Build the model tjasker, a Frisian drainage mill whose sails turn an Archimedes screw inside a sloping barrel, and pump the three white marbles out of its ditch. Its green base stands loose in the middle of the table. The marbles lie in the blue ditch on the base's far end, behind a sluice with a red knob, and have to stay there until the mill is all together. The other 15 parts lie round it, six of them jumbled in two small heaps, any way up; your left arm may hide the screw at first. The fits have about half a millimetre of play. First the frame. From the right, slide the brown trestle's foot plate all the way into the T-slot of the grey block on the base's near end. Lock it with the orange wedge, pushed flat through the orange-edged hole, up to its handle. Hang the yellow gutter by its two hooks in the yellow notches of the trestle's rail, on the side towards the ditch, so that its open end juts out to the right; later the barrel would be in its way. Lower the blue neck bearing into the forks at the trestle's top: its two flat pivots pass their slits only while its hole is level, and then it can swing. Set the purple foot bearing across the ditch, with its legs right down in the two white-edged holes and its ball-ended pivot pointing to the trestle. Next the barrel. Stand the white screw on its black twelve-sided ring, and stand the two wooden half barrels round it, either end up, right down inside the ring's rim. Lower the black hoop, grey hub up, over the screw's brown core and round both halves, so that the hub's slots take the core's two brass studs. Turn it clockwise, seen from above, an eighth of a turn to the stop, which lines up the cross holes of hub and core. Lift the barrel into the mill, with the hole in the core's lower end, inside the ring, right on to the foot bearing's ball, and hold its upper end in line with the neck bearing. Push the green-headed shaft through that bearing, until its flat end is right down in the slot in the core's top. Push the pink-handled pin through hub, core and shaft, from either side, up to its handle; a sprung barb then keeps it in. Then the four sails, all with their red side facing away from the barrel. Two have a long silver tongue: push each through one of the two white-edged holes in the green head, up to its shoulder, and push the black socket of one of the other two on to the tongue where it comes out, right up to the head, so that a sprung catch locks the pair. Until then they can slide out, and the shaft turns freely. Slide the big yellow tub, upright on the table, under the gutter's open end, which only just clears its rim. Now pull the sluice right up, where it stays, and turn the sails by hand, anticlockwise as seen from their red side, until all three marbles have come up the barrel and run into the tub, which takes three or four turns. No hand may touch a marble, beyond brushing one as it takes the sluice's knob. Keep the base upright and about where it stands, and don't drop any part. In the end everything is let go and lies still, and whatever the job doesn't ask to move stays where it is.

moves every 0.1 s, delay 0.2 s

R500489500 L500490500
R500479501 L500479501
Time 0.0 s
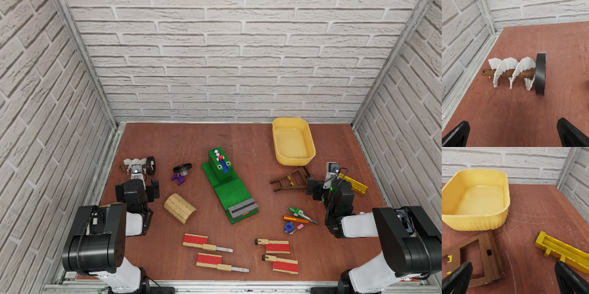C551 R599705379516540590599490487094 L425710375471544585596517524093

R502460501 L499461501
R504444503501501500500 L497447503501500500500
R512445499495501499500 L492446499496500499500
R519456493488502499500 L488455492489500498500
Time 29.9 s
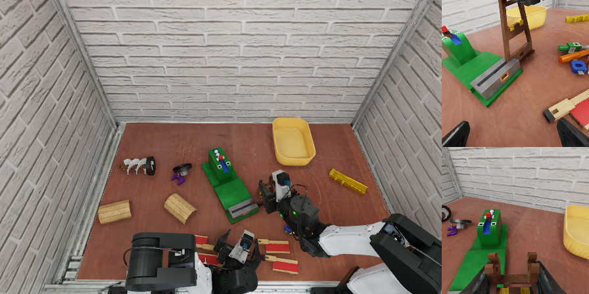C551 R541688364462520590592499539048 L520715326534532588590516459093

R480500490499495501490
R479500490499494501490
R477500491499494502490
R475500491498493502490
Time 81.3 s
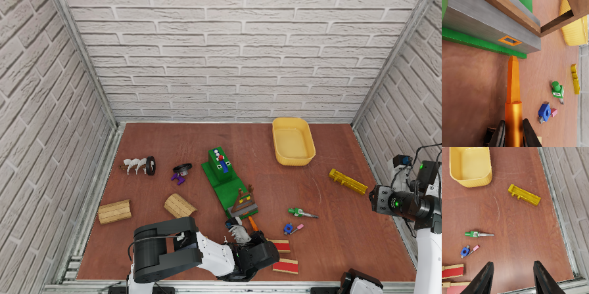C551 R612659335512581558599497484047 L537721330537560571562427529016

L494501503502498502500
L497500502
hold
hold
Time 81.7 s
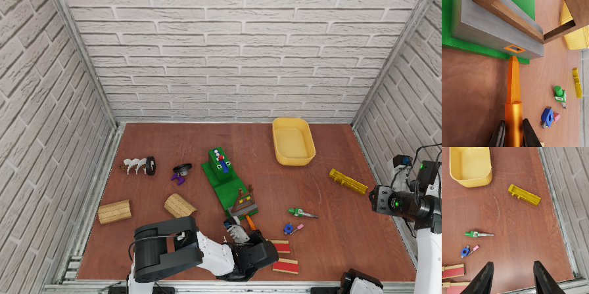C551 R612659335512581558599497484047 L535722331534559573563428529016

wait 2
L500500502
L500500504
L501499505501499500500
L503497506
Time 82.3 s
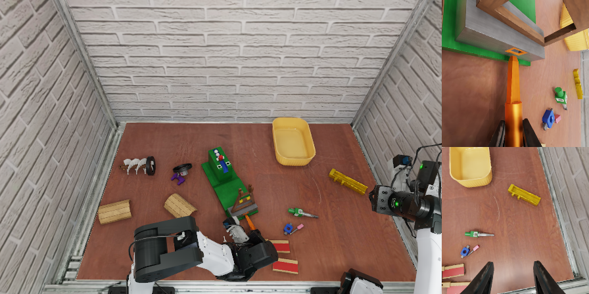C551 R612659335512581558599497484047 L534722332533560573563428529016

L504496504
L504496504
L505496504
L505496504
L504496504
L504496504
L504496503
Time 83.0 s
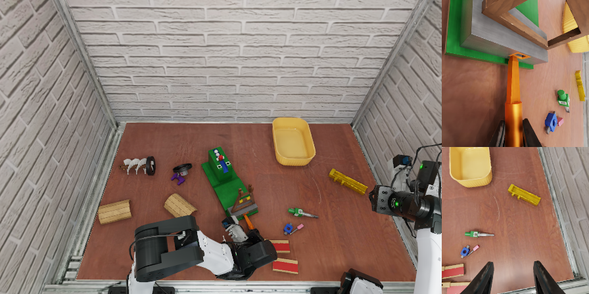C551 R612659335512581558599497484047 L533723332532560573564429530016

L504496503
L503495503
L503495503
L503495502
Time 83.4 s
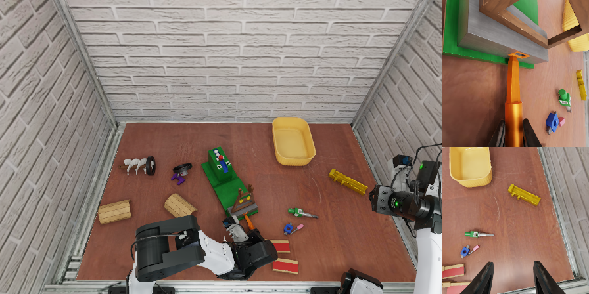C551 R612659335512581558599497484047 L534723333532560573565430529017

L502495502
L502496502
L501496502
L501496502
L501497501
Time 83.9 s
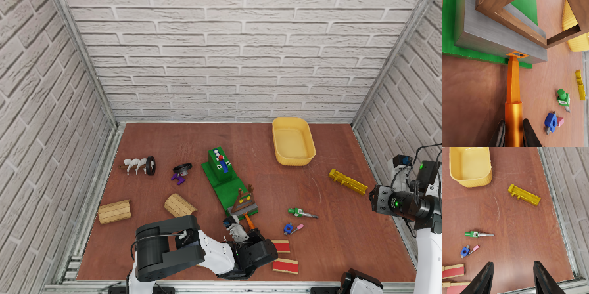C551 R612659335512581558599497484047 L534723333533560573564429529017

L500497501
L500497501
L500498501
L500498501
L500498501
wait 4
L500498501
L500496501501499498500
L500497501
L499497501
L500500497
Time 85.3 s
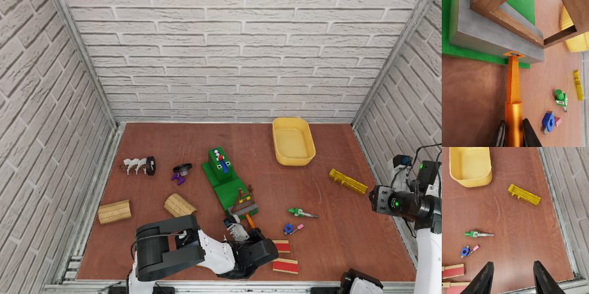C551 R612659335512581558599497484047 L535722334533559574563428529017

L502500494
L502500494
L502500494
L502500494
L502500494
L502500495
L501500495
L501500496
L501500496
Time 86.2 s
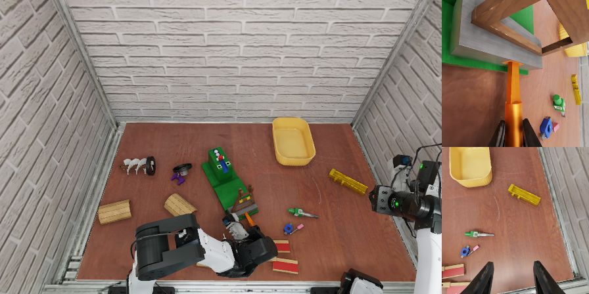C551 R612659335512581558599497484047 L534722335532558575562427530017

L501501498
hold
hold
hold
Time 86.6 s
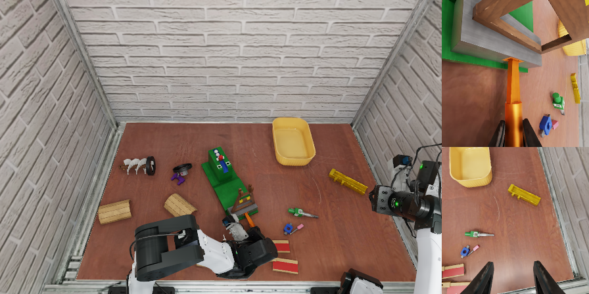C551 R612659335512581558599497484047 L534721334533558575562427529017

L500501501
L500501502499502501500
L499501504
L498501506
L497501507
L495501509500500501500
L494501510501499501500
L493500511
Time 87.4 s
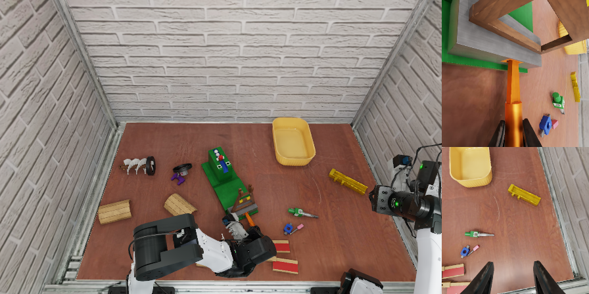C551 R612659335512581558599497484047 L534721335534558574562427529017

L493500510501498502500
L493500510
L494500511
L494500510
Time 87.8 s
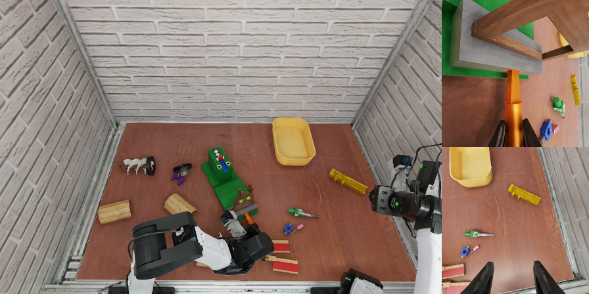C551 R612659335512581558599497484047 L533722337533558574562427529017

L494500511
L494500510
L494500512
L493500512
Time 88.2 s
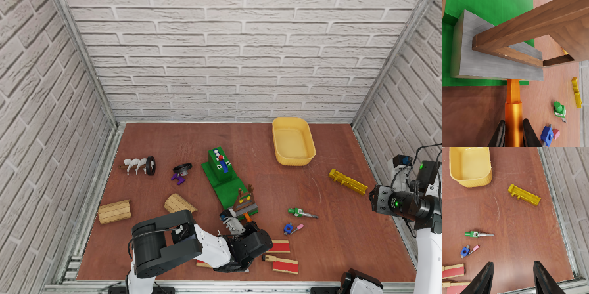C551 R612659335512581558599497484047 L532722339532558575562427530017

L494499510
L494500510
L494500510
L494500509
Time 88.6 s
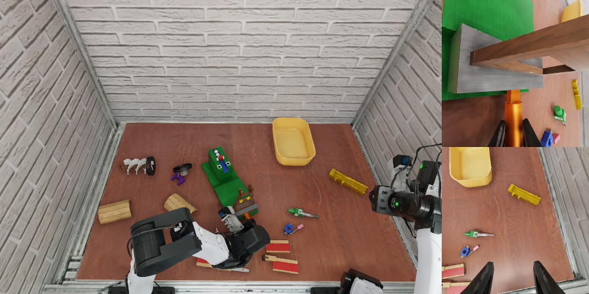C551 R612659335512581558599497484047 L531722341533558574562427529017

L494500510
L493500511
L494500510
L493499509502498501500
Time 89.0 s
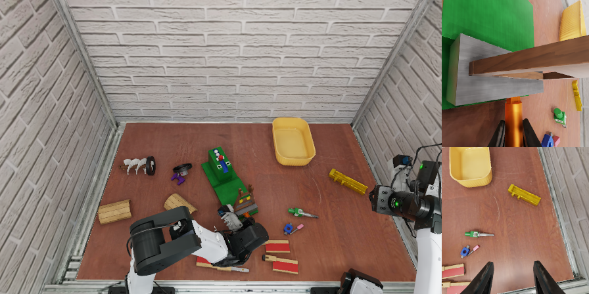C551 R612659335512581558599497484047 L530722343533558574562427529017

L492499508502497501500
L491498510503496502500
L489498511503495502500
L487497513504494503500
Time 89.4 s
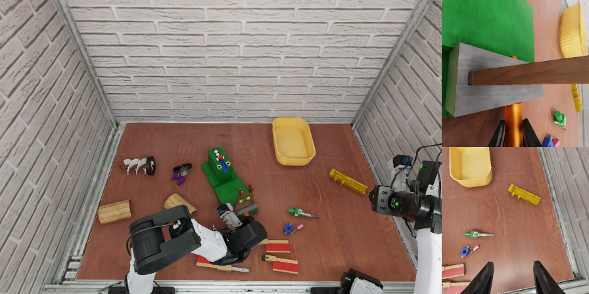C551 R612659335512581558599497484047 L529722344533558574562427529017

L485496515505493503500
L483496517505492503500
L481495518506491504500
L479495520506490504500
L478494521507489505500
L478494521507489505500
L478494521507489504500
L478494521507489504500
L478494521507489505500
L478494520507489505500
L478494521507489504500
L478494521507489504500
L478494521507489504500
L483495516505491504500
L487496512504493503500
L490497509503495502500
L492497507503496502500
L494498505502497501500
L496498503501498501500
L498499501501499501500
L500499499500500500500
L501499498
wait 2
L501499499500500500514
L501499499500500500512
L501500498500501500507
L502505497
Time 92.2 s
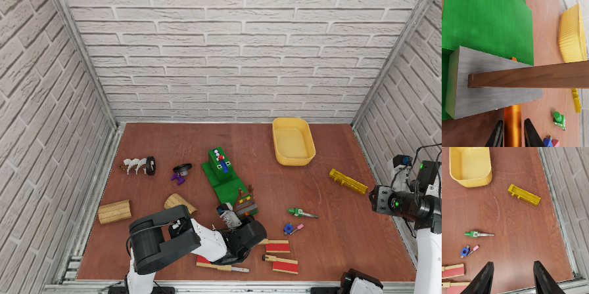C551 R612659335512581558599497484047 L529721344533557575561427529025

L502506496498502501500
L502506496498502501500
L501506497498502501500
L501506497
L501506497
L501506497
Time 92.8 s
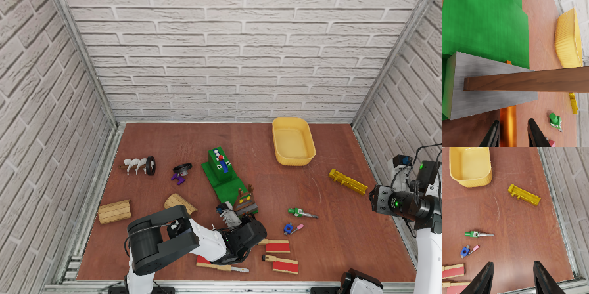C551 R612659335512581558599497484047 L529720345533556576561426529028

L500505498
L499505499
L499505499
L499504499
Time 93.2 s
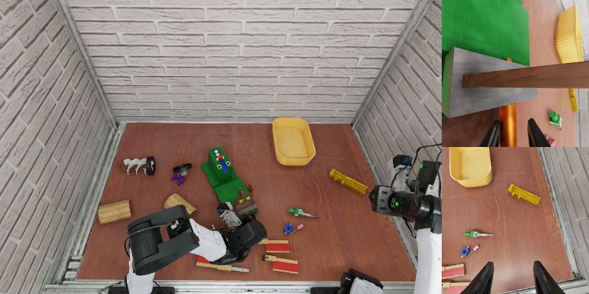C551 R612659335512581558599497484047 L530720344534557575561426529028

L499502500
hold
hold
hold
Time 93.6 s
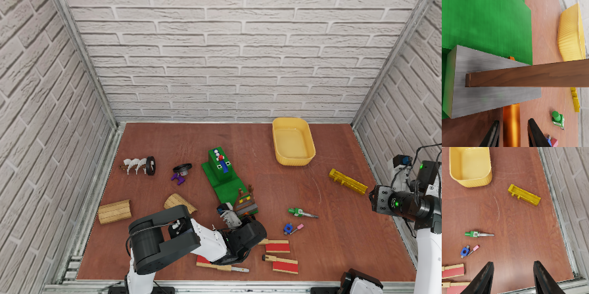C551 R612659335512581558599497484047 L530721344533557575561427529028

R504500507497498499481 L497497496
R508500514495495497481 L495494491
R514500525492490494489 L491488485
R518504532489485493500 L488479480500499500500
R520507536488482492500 L479469481501498501500
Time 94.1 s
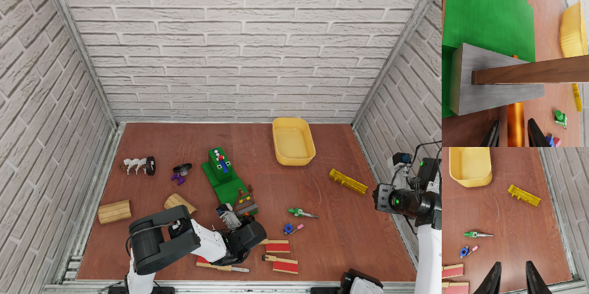C551 R613659337511582556599496486030 L529722343533559574563428529028

R520508536489480491500 L470467484501497503500
R514504523493485493500 L472477491501496504500
R513503520495486493500 L466482493501496507500
R513505519495487494500 L461486493500496509500
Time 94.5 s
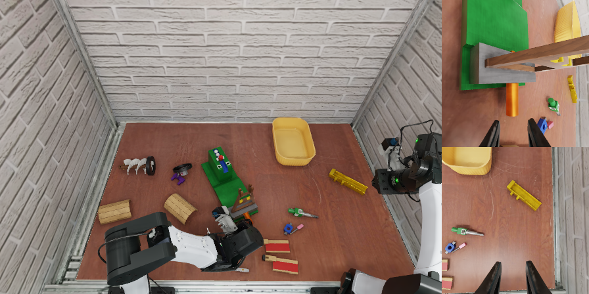C551 R619663350507589545599490504030 L524714337534559573564428528028

R515508523494486495500 L456484492500496509500
R516514524492486496500 L453481493501497509500
R517516524492485496500 L451484493501497510500
R516516523493485496500 L449488492500498512500
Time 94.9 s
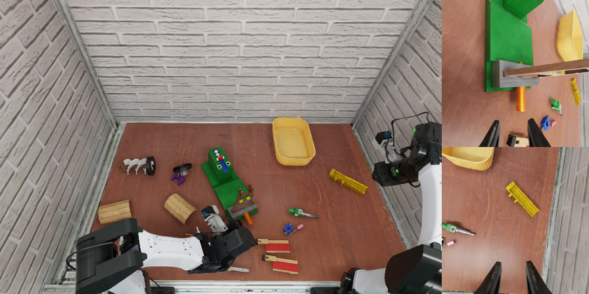C551 R622666357506592540598486517030 L515708334530561573568432529028

R516518523493485496500 L448490497500497514500
R516521523493484497500 L446491501499497516500
R516521522493485497500 L447493503498498517500
R516524521493485498500 L450491509497500518500
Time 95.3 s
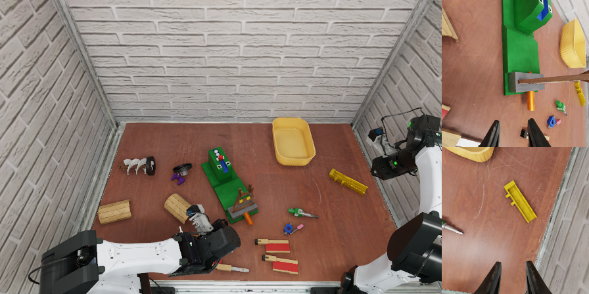C551 R627672365503594533594486532030 L503703332525564573572437530028

R515526521493484498500 L453490513495501519500
R515526520493484498500 L459488515493502518500
R515530519493484499500 L465482516493504515500
R515532517493484499500 L468477517494506513500
